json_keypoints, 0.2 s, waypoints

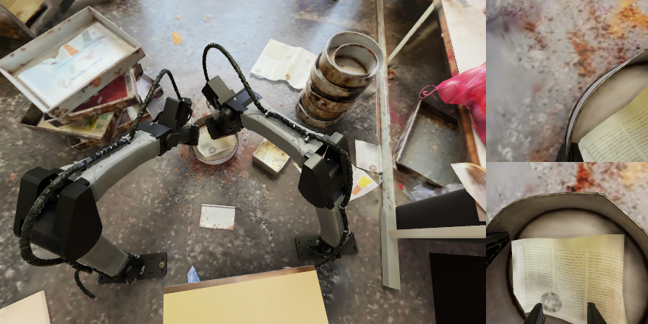R 401 23 102, 22 33 -92, 34 -91 -25, 35. L 424 117 73, 51 -14 -85, -24 -97 2, 5. Camera 52 -14 714, 36 -7 -93, -10 -99 3
{"right": {"points": [375.1, -17.1, 212.2, 392.1, 47.9, 109.0, 410.8, -2.1, 95.3]}, "left": {"points": [363.1, 133.5, 175.0, 420.9, 104.6, 73.2, 426.7, 128.4, 72.7]}}

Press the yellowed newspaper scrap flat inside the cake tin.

{"right": {"points": [368.1, -23.3, 246.3, 387.0, 44.0, 144.9, 407.6, -5.9, 130.9]}, "left": {"points": [359.3, 136.4, 148.6, 413.7, 114.2, 43.5, 418.3, 133.7, 43.7]}}
